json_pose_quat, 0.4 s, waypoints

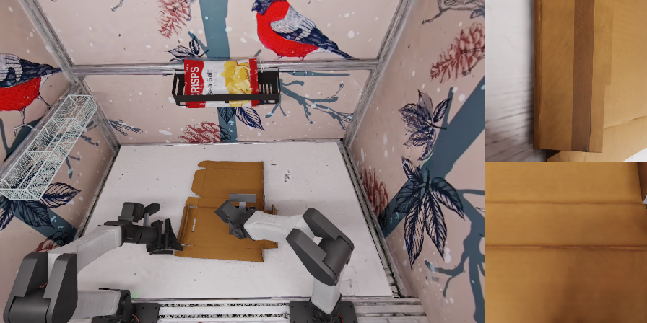R 279 -61 15, 61 -3 -79, -5 -100 0, 41. L 193 180 31, 22 -64 -74, -4 -76 65, 54. Camera -127 -76 887, 65 1 -76, 0 -100 -2
{"right": {"position": [0.279, -0.061, 0.015], "rotation": [0.006, 0.946, -0.025, 0.322], "gripper": 0.041}, "left": {"position": [0.193, 0.180, 0.031], "rotation": [0.345, 0.932, 0.022, 0.110], "gripper": 0.054}}

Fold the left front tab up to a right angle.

{"right": {"position": [0.276, -0.071, 0.008], "rotation": [0.017, 0.947, -0.030, 0.318], "gripper": 0.042}, "left": {"position": [0.191, 0.168, 0.030], "rotation": [0.345, 0.932, 0.021, 0.107]}}
